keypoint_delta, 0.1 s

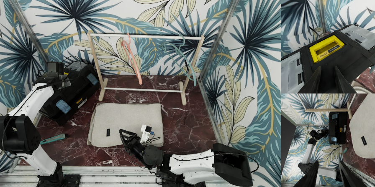R -76 670 303, -73 -2 68, -1 100 2, 48. L -456 656 615, -39 66 65, 87 2 50, 31. Camera 884, 1 77 63, 100 -1 0

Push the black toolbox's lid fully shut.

R500500500500495500500504500 L515519486497500498505502502
